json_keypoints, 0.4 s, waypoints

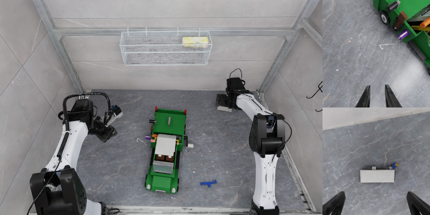R 583 -308 81, 54 -14 -83, -23 -97 2, 93. L 335 281 180, 37 -36 -86, -69 -72 1, 24. Camera -111 65 899, 63 0 -78, 0 -100 0
{"right": {"points": [518.6, -290.6, 180.3, 596.3, -252.8, 79.6, 570.2, -362.8, 81.7]}, "left": {"points": [291.4, 325.0, 282.8, 320.3, 265.4, 180.3, 350.7, 297.1, 179.9]}}

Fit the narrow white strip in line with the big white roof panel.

{"right": {"points": [525.8, -297.1, 173.1, 604.8, -257.3, 74.1, 579.3, -368.0, 74.4]}, "left": {"points": [293.2, 326.2, 282.8, 323.3, 266.6, 180.7, 354.2, 298.3, 180.9]}}
